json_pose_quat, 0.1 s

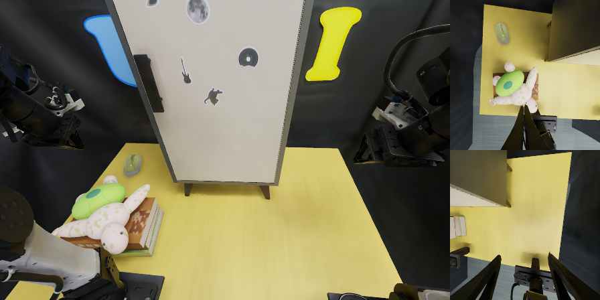R 254 -281 378, 36 19 -91, 5 -98 -18, 69. L 253 428 407, 37 -1 -93, 8 -100 4, 0. Camera -82 -2 702, 74 12 -66, 10 -99 -6
{"right": {"position": [0.254, -0.281, 0.378], "rotation": [0.095, -0.978, -0.008, -0.186], "gripper": 0.069}, "left": {"position": [0.253, 0.428, 0.407], "rotation": [0.011, 0.982, 0.041, 0.186], "gripper": 0.000}}

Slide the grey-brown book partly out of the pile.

{"right": {"position": [0.247, -0.252, 0.368], "rotation": [0.150, -0.972, 0.003, -0.182], "gripper": 0.068}, "left": {"position": [0.251, 0.443, 0.393], "rotation": [0.032, 0.984, 0.025, 0.174]}}
